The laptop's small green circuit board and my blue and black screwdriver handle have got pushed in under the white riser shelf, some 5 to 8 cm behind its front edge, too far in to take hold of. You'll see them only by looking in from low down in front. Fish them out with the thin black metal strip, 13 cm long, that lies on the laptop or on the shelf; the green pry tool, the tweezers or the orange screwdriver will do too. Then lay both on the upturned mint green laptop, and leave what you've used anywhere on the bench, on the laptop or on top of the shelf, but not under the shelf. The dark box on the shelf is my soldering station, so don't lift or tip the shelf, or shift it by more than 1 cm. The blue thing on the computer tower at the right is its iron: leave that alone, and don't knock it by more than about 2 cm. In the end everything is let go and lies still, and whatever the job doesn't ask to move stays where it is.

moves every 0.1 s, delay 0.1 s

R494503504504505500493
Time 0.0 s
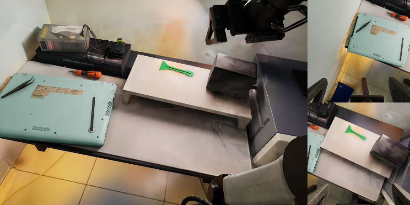C549 R545563353486586549597502524094 L411566322488589544597502523094

R489506508508509501493
R478513507510511502483
R472510505513511502486
R472506505514511503493
R473506505514511503486
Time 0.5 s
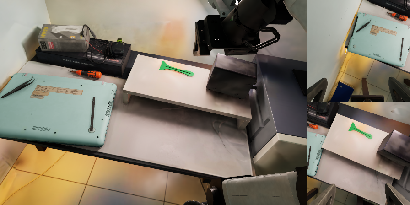C549 R536572351488586550598502520074 L411566322488589544597502523094

R473508505514511503486
R471511503513510503493
R481503505512509503500
R481502505512509504487
R478504504512508505487
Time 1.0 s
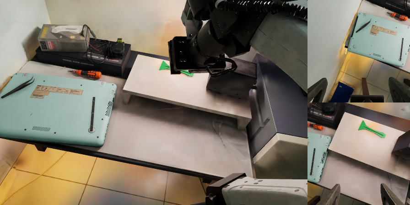C549 R524581349489583555599502517058 L411566322488589544597502523094

R470510500511506505493
R478505502510506504500
R478504504511507504491
R475506503511507504491
R469513500510506504495
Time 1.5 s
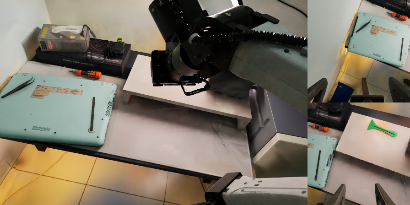C549 R513588346488579560599503516042 L411566322488589544597502523094

R477510503508506504500
R477511504508507504500
R474512503509507504500
R467517500509505503500
R476511502507505503500
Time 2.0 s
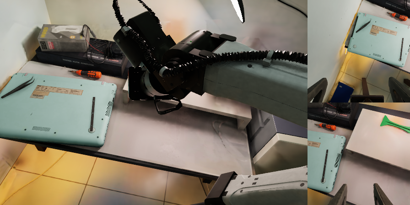C549 R502596343487576563599504516040 L411566322488589544597502523094

R477510503508506504495
R474510502509506504495
R469517498508505503500
R467521498508505502500
R468520499508506503500
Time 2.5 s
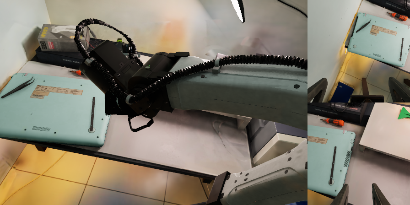C549 R490605340487574566599504516035 L411566322488589544597502523094

R468518499509506504500
R469518498508506503500
R472515498508505503500
R475511500508505503500
R477504502508504504500
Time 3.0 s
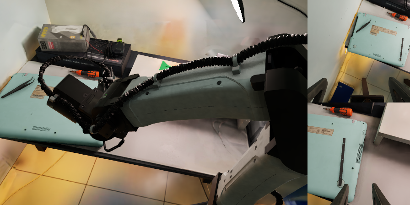C549 R479617336489573568599501515035 L411566322488589544597502523094

R481497504508504504500
R483494504507503503500
R484493503507502503500
R485494502506501502500
R487496502505501501500
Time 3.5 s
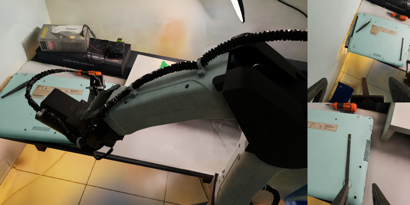C549 R475621335489571569599501514035 L411566322488589544597502523094

R487496502505501500500
R487495502505501500500
R487496501505501500500
R490494502505501501500
R492493503505502501500
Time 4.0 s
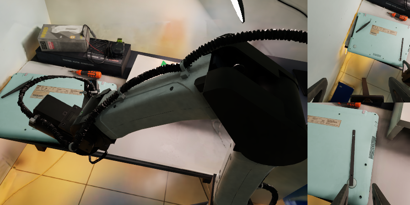C549 R472624334490572569599500515035 L411566322488589544597502523094

R493491504505502501500
R494491504505502501500
R494491504506502501500
R494491504506502501500
R495492503505501501500
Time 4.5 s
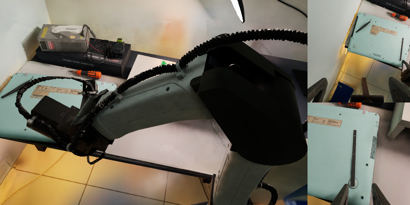C549 R471624334490571570599500515035 L411566322488589544597502523094

R498494503503501501500
R500497502
R499498501
hold
hold
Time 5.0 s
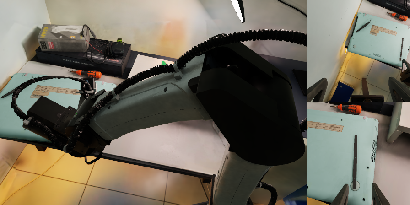C549 R470622334490568572599500514035 L411566322488589544597502523094

hold
hold
hold
R494507500500500501487
R490512501500500502487
R489514501500500503493
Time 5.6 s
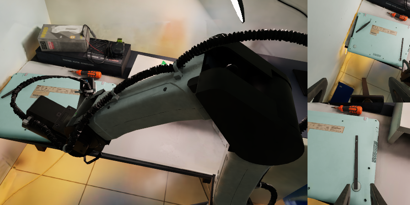C549 R470622335490568573599500514026 L411566322488589544597502523094

R491514500500500502495
R494511499500500502495
R496512498
R499510498
R502511498500499499500
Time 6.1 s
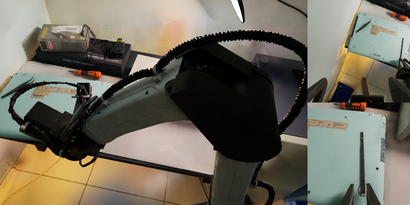C549 R466627335488568573599503513018 L411566322488589544597502523094

R504512498499499497500
R507515497499499496500
R509517496499499495500
R509515496499499495500
R510513496499499495500
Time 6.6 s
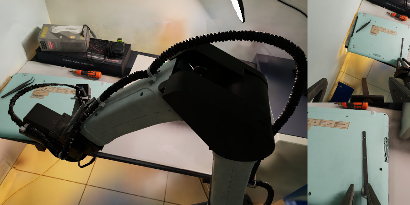C549 R465628335487567573599504513018 L411566322488589544597502523094

R510512497499499495500
R510512497499499495500
R510512497499499495500
R511512497499499495500
R509510497499500496481
R506506498499500497481
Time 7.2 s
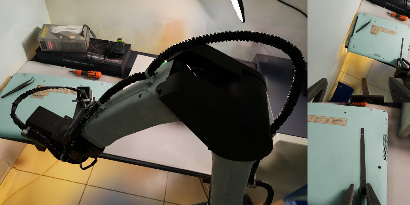C549 R467630335489568573599502513012 L411566322488589544597502523094

R502503499499500498494
R503503499499500498494
R503503499499500498494
R503503499
R503503499
R503503499
R502502499
R502502499
R501502499
R501502499
R501502499
R501502499
R501502499
R501502499
R501502499
R501502499
hold
R506492497499500496494
R511483494500500493494
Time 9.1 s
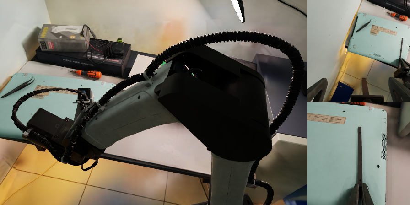C549 R467630334489568573599501513006 L411566322488589544597502523094

R526472489503499490494
R537461487506498489494
R545458487508498491494
R547458491511498494494
R541464495512498496494
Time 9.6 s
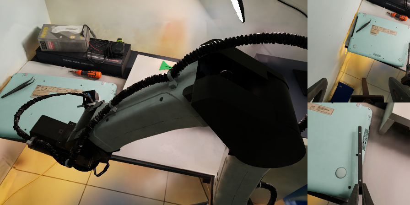C549 R479626329499569572597484517006 L411566322488589544597502523094

R539474496513498497494
R538480495513498498494
R533483496513498499494
R531488497513498500494
R530493498513499502494
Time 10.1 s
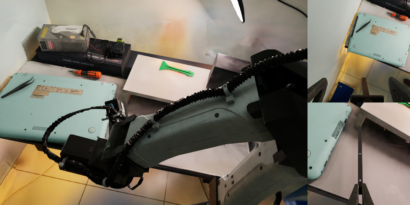C549 R496624324504563577594471519006 L411566322488589544597502523094

R527496498512500503494
R523497499511500504494
R518496499511500506494
R516496500510500506494
R511495500509500508494
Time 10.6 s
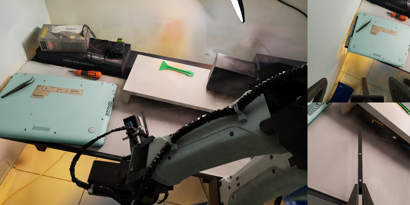C549 R510629321508558581589459520006 L411566322488589544597502523094

R504492502509500509494
R502492502508499509494
R500491502507499509494
R499492502507499509494
R497492502506499509494
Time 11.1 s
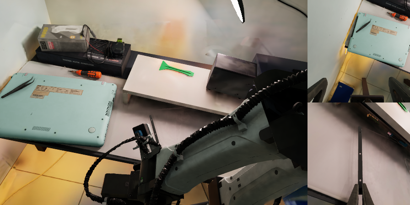C549 R516632320510556583587454521006 L411566322488589544597502523094

R497492502506499508494
R498493502506499508494
R498494502506499508494
R497493503506499508494
R494491504506500509494
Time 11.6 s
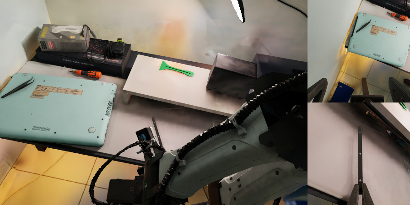C549 R519633319510555583585452522006 L411566322488589544597502523094

R491490504506500510494
R491490504506500510494
R491490504506499509494
R491490504506499509494
R491491503505500509494
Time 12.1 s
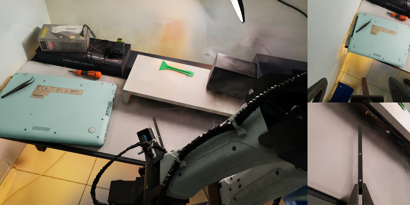C549 R519633319509554584586453521006 L411566322488589544597502523094

R493493502503500507494
R496496502502500504494
R497498501
hold
hold
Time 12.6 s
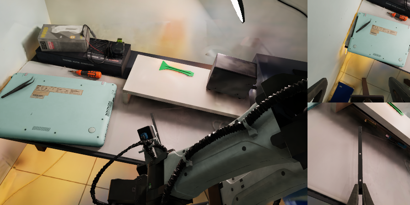C549 R517631320505551586589458519006 L411566322488589544597502523094

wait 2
R500502508496500499494
R498502517494500499494
R503500529492503501494
R504501535490504501494
R500503525491501501494
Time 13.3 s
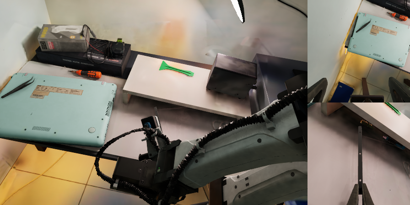C549 R519630327510553584591460514006 L411566322488589544597502523094

R499503525491500501494
R500503528491501503494
R503501529492504505494
R501498533493504506494
R497495536494504508494
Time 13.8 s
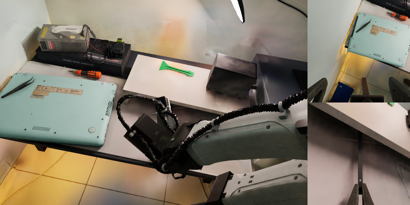C549 R527630338521559578591459506006 L411566322488589544597502523094

R496493539495505508494
R494496536497504507494
R492500531498502505494
R490501523498500504494
R488503521499499503494
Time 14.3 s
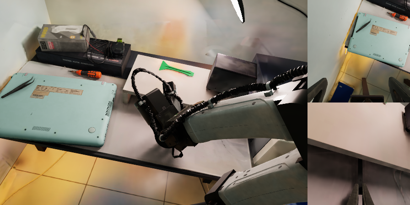C549 R531630348530563571592460497006 L411566322488589544597502523094

R487504519499498503494
R488506518499498503494
R488502516500498504494
R487501515500498504494
R487502515500498504494
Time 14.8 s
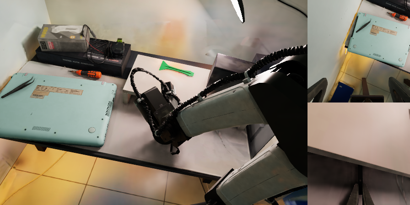C549 R532634350533564569590456498006 L411566322488589544597502523094

R489505514499499503494
R490506513498499503494
R491504513499499504494
R491502512499499504494
R491502510499499504494
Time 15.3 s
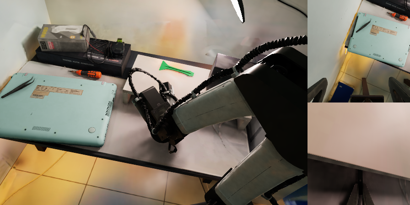C549 R531635352534564568589455498006 L411566322488589544597502523094

R490502509499498504494
R491502509499498504494
R491502508499498504494
R491502508499498504494
R491501507499498504494
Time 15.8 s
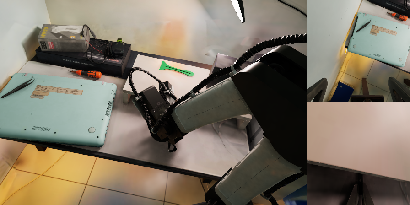C549 R531635353534564569589455497006 L411566322488589544597502523094

R493501505499498503494
R495502502499499503494
R497502500
R498502499
hold
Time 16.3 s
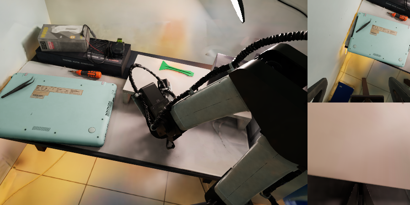C549 R529635354531565569591458498006 L411566322488589544597502523094

hold
R500502498
R501501498
R501501498
R501501498
R501501498
R501501499
R501501499
R496501501499495500494
R491500503499490500494
R489499504500486500494
R488499502500484500494
R489499500500482499494
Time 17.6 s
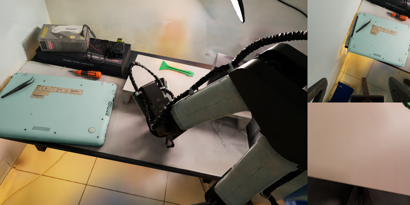C549 R527635356526566570591459505006 L411566322488589544597502523094

R489499500500480499494
R489499500501479499494
R490498500501478499494
R489498499501477499494
R490498498501476499494
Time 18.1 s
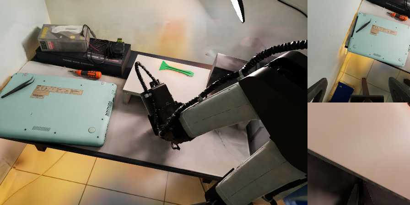C549 R524636356512567574588459523006 L411566322488589544597502523094

R490498497501476499494
R490498497502476499494
R489499496502476499494
R489499496502476499494
R490499495502476498494
